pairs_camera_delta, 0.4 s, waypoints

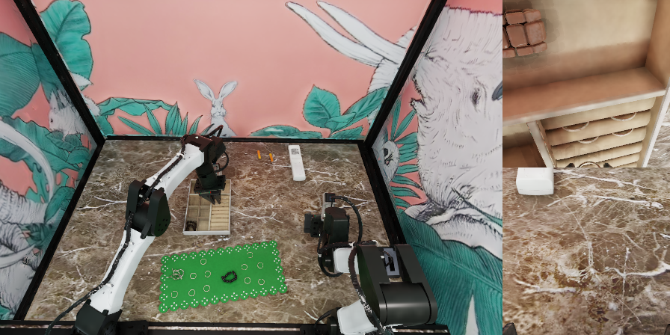R 244 161 938, 10 -30 95, 99 2 -10, 91. L -123 118 984, 19 77 61, 98 -11 -16, 18. Camera 884, 2 -63 -78

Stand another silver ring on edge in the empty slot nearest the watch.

R: position x=+0 y=+0 z=+0 | L: position x=+0 y=+4 z=+4 rotation rx=-0.1 ry=+0.0 rz=+0.1 grip=-4
